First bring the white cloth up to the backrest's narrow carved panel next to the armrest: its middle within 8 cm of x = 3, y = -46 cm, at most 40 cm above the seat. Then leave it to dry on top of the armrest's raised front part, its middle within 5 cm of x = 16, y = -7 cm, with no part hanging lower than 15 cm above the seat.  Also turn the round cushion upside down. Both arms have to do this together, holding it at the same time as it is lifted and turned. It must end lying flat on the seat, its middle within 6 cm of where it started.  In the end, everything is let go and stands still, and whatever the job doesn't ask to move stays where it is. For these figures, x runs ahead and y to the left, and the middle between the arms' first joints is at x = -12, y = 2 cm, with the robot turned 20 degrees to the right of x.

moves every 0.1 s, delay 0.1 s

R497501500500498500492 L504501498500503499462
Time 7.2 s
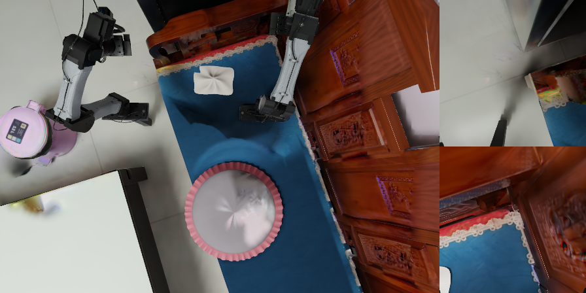C588 R558750369499589546600502499092 L407751352501589546600500498092

R494502499499496499492 L509502495500505498462
R487505498498493499495 L518504490499510496482
R480506496498489498500 L527505486500515493500
R474509494497485497500 L533505481500519491500
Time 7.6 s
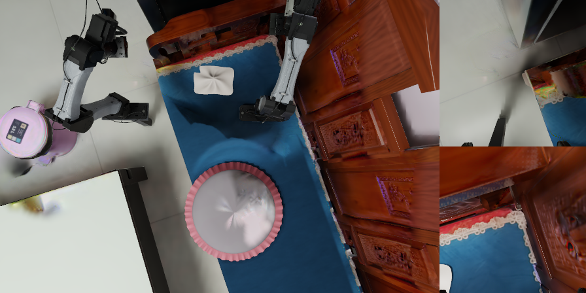C588 R556751369497589545600502503085 L410752350505589545600499492055

R471509492498482496500 L536506477499522490500
R469508490498480496500 L538506475498523490500
R469506488499479496500 L538507473498524490500
R469506488500479496500 L538507472497524490500
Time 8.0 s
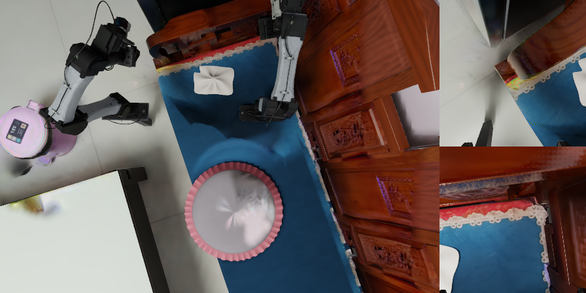C588 R546756368490592539598501522085 L421754344523588542595489471055

R470507487500479496500 L537506470497524491500
R471507487500479496500 L536505469497525491500
R471507487500479496500 L535505468497525491500
R471507487500479496500 L534504467497525490500
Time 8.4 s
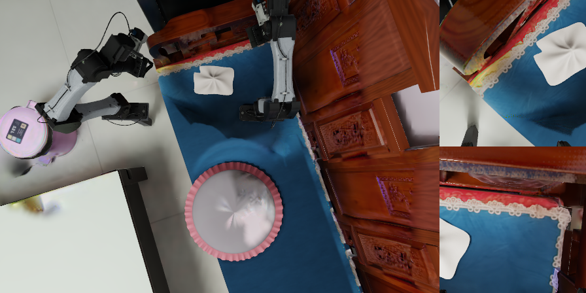C588 R535761364485594532590500543085 L433757335541586532583479449055

R472508487501480496500 L533504465497525490500
R473508487501480496500 L532503463497525491500
R474508487501480496500 L531503462497525491500
R474508486501479497500 L530503461498525491500
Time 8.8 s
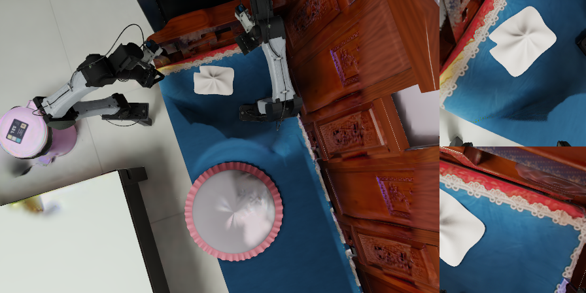C588 R525765360481595525579500562085 L445758325555581517565470430055

R474509486501479497500 L528503460498525491500
R483505490501485498500 L517502471498518494500
R483505490501486498500 L516501471498518494500
R480507489501484498500 L520501467498520492500
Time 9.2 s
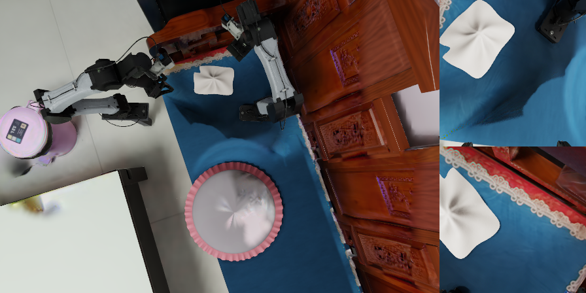C588 R517769356480596519566499575085 L453760315564577503546464419055

R484506491501487498500 L516501472499517494500
R483507490500486498500 L514503470498518495500
R480510489500484498500 L518502466498520493500
R483509491499486498500 L515503471498517495500
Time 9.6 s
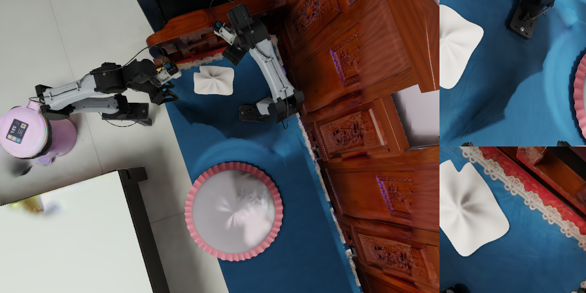C588 R511771352479596516554498584085 L459760307569571491529460413055

R484510490499487497500 L513504468498518495500
R482510489499486498500 L516503464499520493500
R485508491500488498500 L512503469499517495500
R486509491499488498500 L511505467499518495500
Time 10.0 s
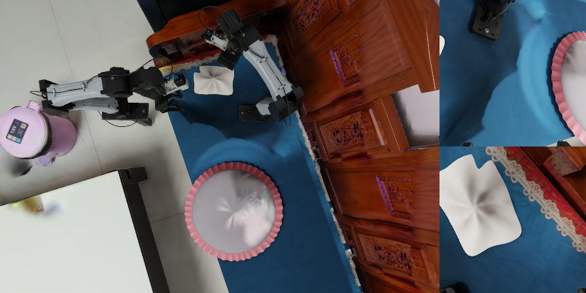C588 R506774349479597511542499591085 L465761297571566477511457410055

R485509490499487498500 L513503464499519493500
R483511488499486498500 L513504460498521493500
R483511488499486498500 L511505461498521494500
R485510489499487498500 L508504464499519494500
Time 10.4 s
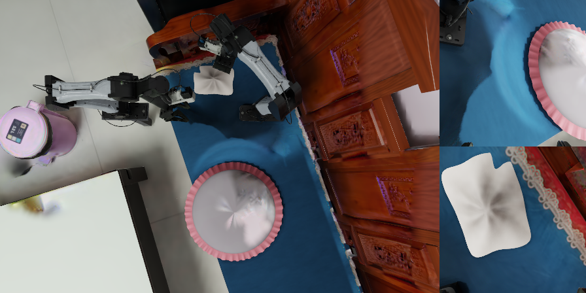C588 R501777345480598507530499595085 L470762287571561464492456411055

R486509490499488499500 L506504466499517494500
R488508491500489499500 L504504470499515495500
R488507491500490499500 L503504473499514496500
R489506491499491499500 L503503476499513496500
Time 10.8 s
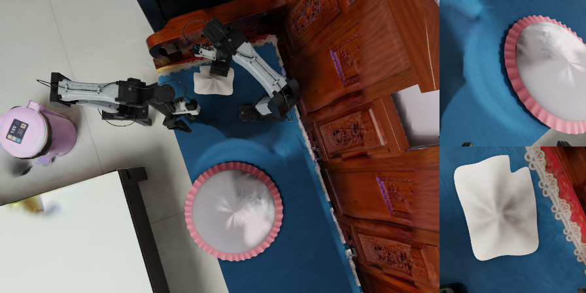C588 R497780342481598504519500598085 L473763278568556453476456414055

R490506492499492499500 L502502478499512496500
R493505495500494500500 L500502484500509497500
R493504495500494500500 L499502485500508497500
R494504495500494500500 L500501486500508497500
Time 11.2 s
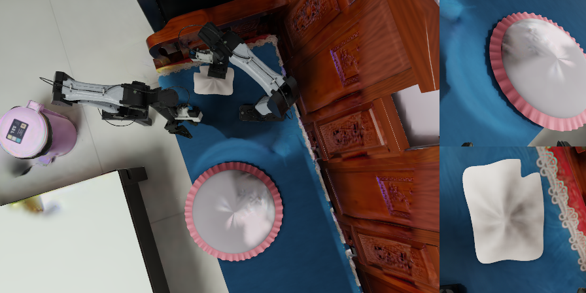C588 R495781341482598502514500599085 L474764273565554447468456416055

R494503495500494500500 L500502487500507497500
R494504495499494500500 L500502488500507497500
R494504495499494500500 L500502487500507497500
R494503495499495500500 L499502489500507498500
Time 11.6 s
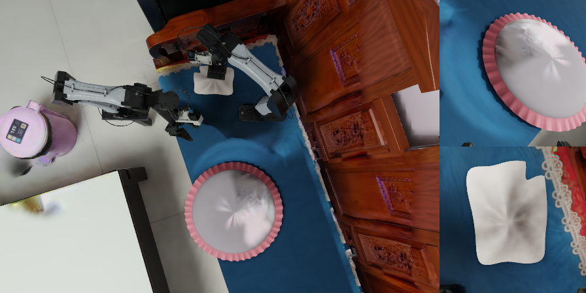C588 R493782339482598501509500600085 L475764270564552444463457418055

R494503495499495500500 L499502489500507498500
R494503495500495500500 L499501488499507498500
R494502496500496501500 L499501490499506498500
R496502496500497501500 L498502492500505499500
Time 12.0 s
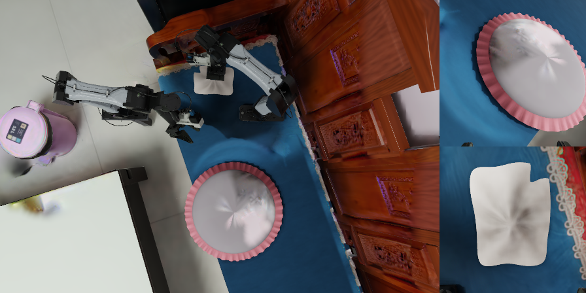C588 R492783339482598501506501600085 L476765268563551441460457419055

R497501497 L498501494500504499500
R498501497 L498500494500503499500
R497500498 L498500495500503499500
R497500498 L498500495500503499500
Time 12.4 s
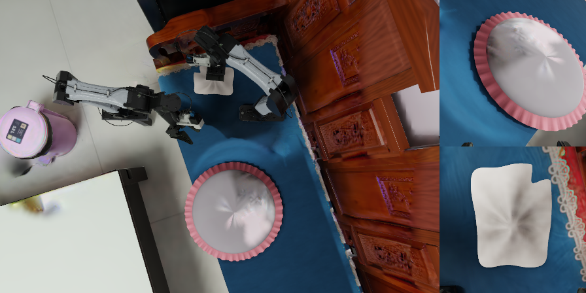C588 R492784338482598500506501600085 L475765267562551441459457420055

R498500498 L499500497
R499500498 L499500497
hold
hold
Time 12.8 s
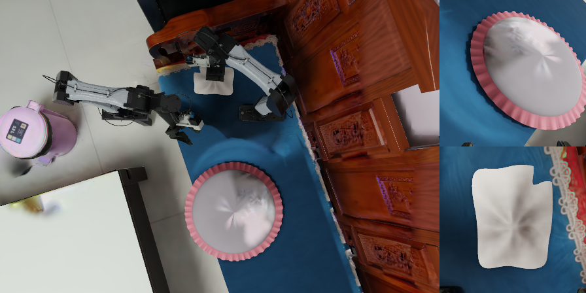C588 R492784338482598500505501600085 L475765266562550439457457421055

hold
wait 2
R500507500500500497500
R500514500500500495500
R502528501499500491500
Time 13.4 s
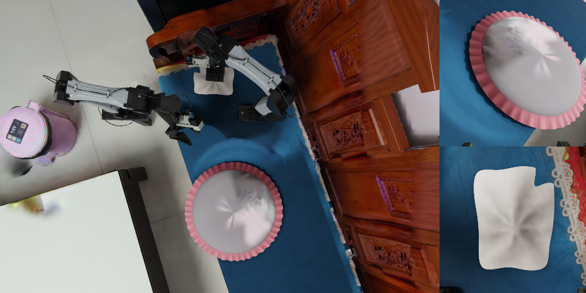C588 R491784337482598500503501600085 L475765266561550439456457421055

R504540503500501487500
R505534503500501488500
R506534503501502489500
R505536505502502491500
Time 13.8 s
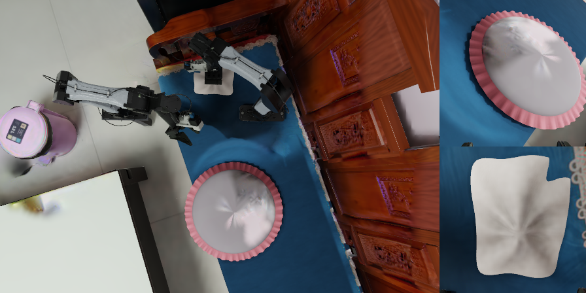C588 R491795337491600498501503600085 L475765266561550439456457421055

R506531503501502491500
R507531502500502491500
R505531504502503494500
R505533503501503495500
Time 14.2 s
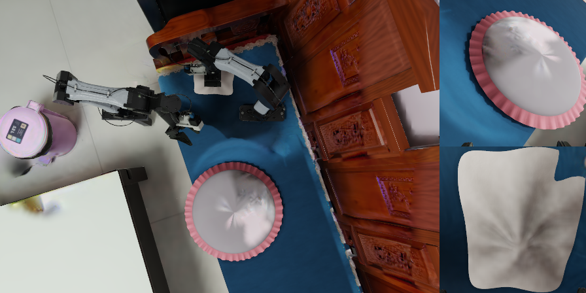C588 R491805337496600498500503600085 L475765266561550439456457421055

R507533502500503494500
R506529502501502495500
R505526502501502496500
R506523501501502496500
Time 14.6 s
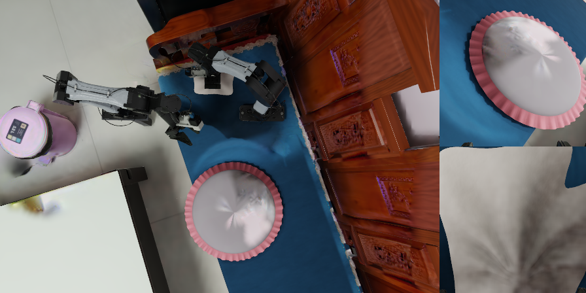C588 R491815337498600498501502600085 L475765266561550439456457421055

R505520501501502496500
R505514501501502496500
R505513502501502497500
R504512503501503497500
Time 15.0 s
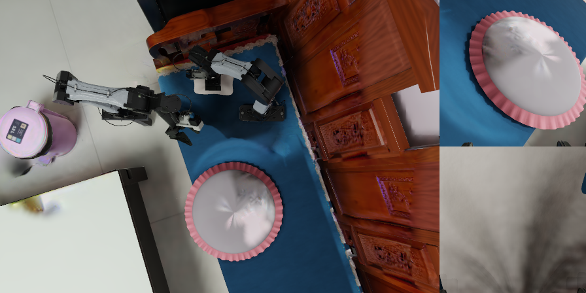C588 R491821337498600498500502600085 L475765266561550439456457421055

R505511502500503497500
R505511502500503497500
R505511503501502497500
R505510503501502497500
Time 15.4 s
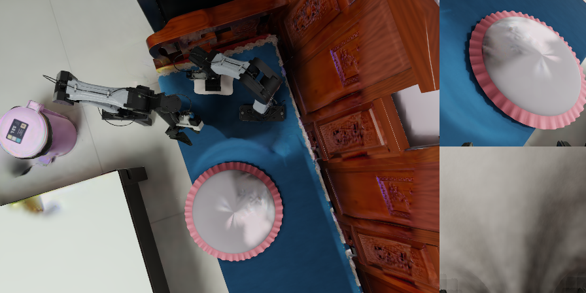C588 R491823337498600498500502600085 L475765266561550439456457421055

R505510502501502497500
R505510502501502497500
R505509502500502497500
R506508502500502496500
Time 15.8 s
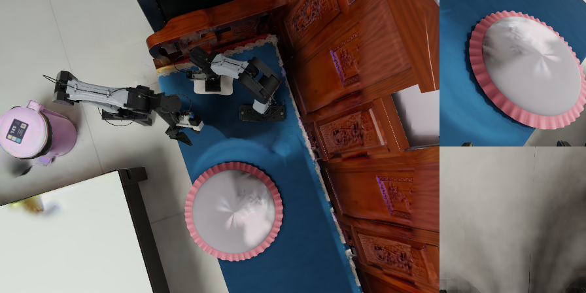C588 R491825337497600498500502600085 L475765266561550439456457421055

R506508502500502496500
R506508502500502496500
R506507502500502496500
R506507502500502496500
R506507501500502496500
R506507501500502496500
R505507502500502496500
R506507502500502496500
R506507502500502496500
R506507501500502496500
R505507501500502496500
R506507502500502496460
R505507502500502496460
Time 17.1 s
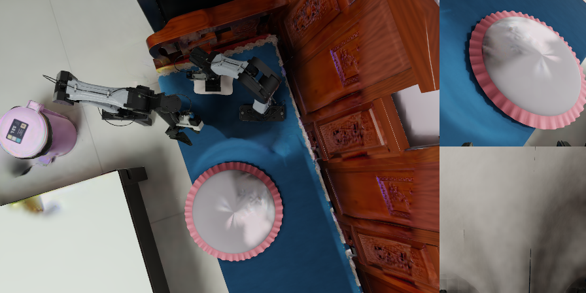C588 R491825337497600499500501600075 L475765266561550439456457421055

R507508500499502496460
R507508499499502496460
R507508499499502496464
R507508499499502496478
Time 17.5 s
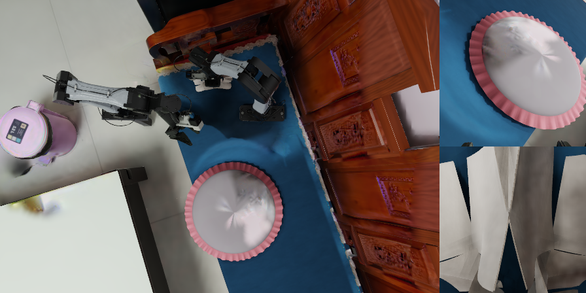C588 R490825338497600499501501600023 L475765266561550439456457421055

R507507499499502496478
R507507499499502496478
R507507499499502496490
R507507499499502496490
R507507499499501496490 L501503499499500500500
R507507499499501496490 L502506497498500501500
R507507499499501496490 L503513492496500504500
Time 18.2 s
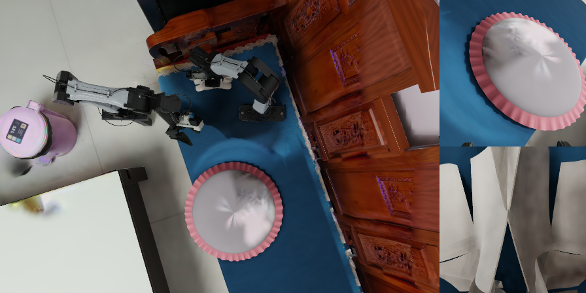C588 R490825338497600499501501600023 L475765266562549439456457421055

R507507499499501496490 L504517489494499506500
R507500499500502497490 L505524484491499509500
R506492498500503498490 L505529482488498511500
R506478499501506500490 L504531481487498513500
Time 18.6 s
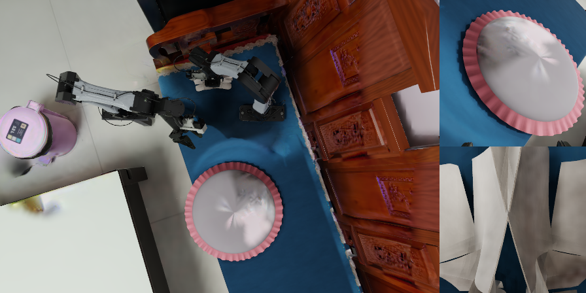C588 R490825338497600499501501600022 L477769263561548437457453423055

R505463501503508502490 L501531481487498514500
R498458506505508506490 L500523484489499512500
R496451515508510509490 L498521486490499511500
R498448519509511509490 L499519486490499510500
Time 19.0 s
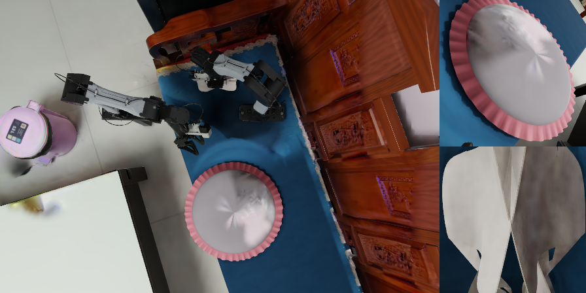C588 R495819334501600497507503600022 L479780256557546432465439429055

R503444521509513509490 L498521485490499510500
R499455521509510509490 L498516489492500509500
R505458522509511508490 L497516490492500509500
R513458522508512506490 L498515489492500508500
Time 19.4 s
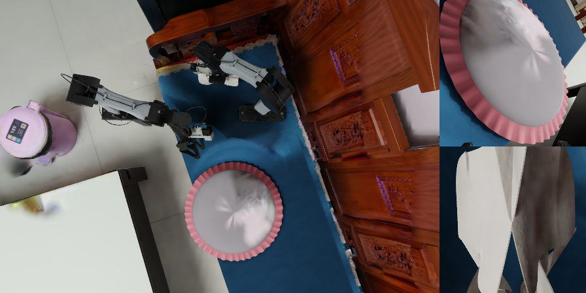C588 R497808337497600501516500599021 L480786252555544429471431434055

R519451525509514506490 L496520487491500510500
R510458523510510507490 L496516490493500509500
R513460522510510507490 L496515491493500509500
R520460521509511505490 L497514489492500508500
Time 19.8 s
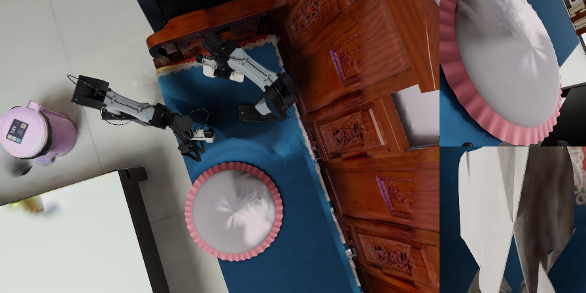C588 R502800341496600504526497597021 L480791250553543427476425438055

R525454524510512505490 L496518488492500509500
R516460521511508506490 L494516491494500509500
R518462519511508505490 L495514492494500508500
R524461518510509504490 L496512491493500507500
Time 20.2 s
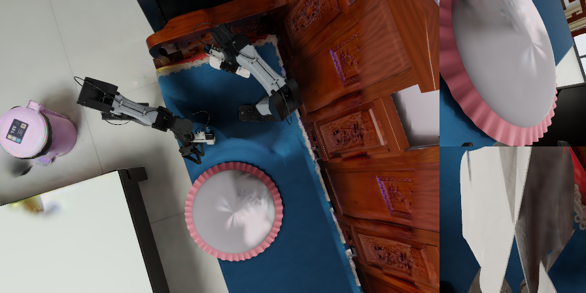C588 R510792346495600508538494592021 L479795246552541425481419444055

R530455521511511504490 L495516490493500509500
R521461517511507504490 L494514493495500508500
R522462516512507503490 L495512493494500507500
R526462515511509502490 L496511492494500507500
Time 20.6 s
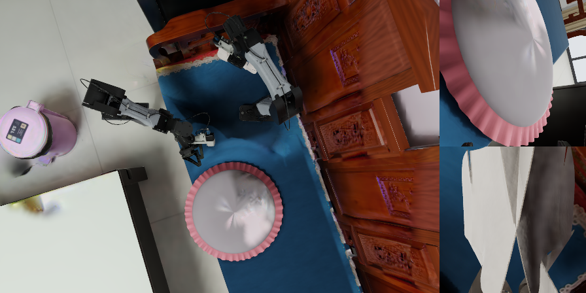C588 R518785350494599513548491587021 L479799244551539423486415449055

R533457518512511502490 L494515491494500509500
R524463514512508502490 L494512494495500507500
R525464513512508502490 L495511494495500507500
R529463513511509501490 L495512493494500507500
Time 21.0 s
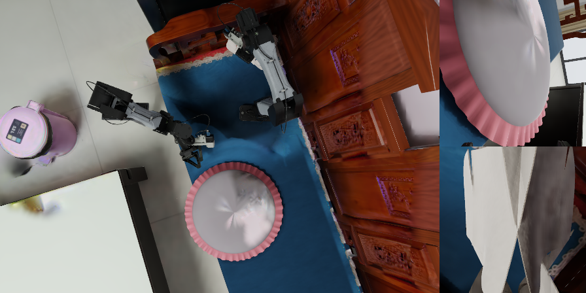C588 R526778354496598518557488581020 L478803242550537421491412453055

R531462514512510501490 L494513493494500507500
R532461516512510501490 L493515493494500509500
R535462516512511500490 L493515492494500509500
R525469512510507500490 L494511494495500507500
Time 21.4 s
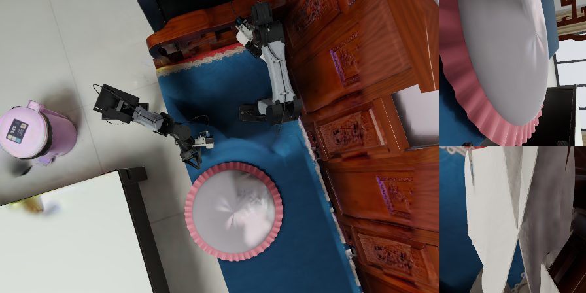C588 R536771358498597524567483572020 L477806240549534420495409458055

R523474512508506500490 L493512494495500508500
R525476513507507499490 L494511494495500507500
R527475517508509499490 L493513493494500508500
R525475516508508499490 L493514494494500508500
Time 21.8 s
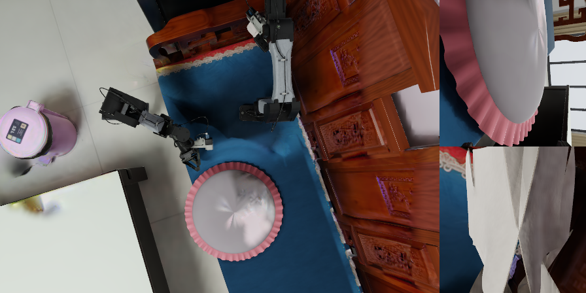C588 R544766362501596529574479565020 L475809237548532418500407463055

R523477515508507500490 L493513495495500508500
R522478514508506500490 L493513495495500508500
R519479513508505500490 L494511495496500507500
R516480513508504500490 L494510496496500507500
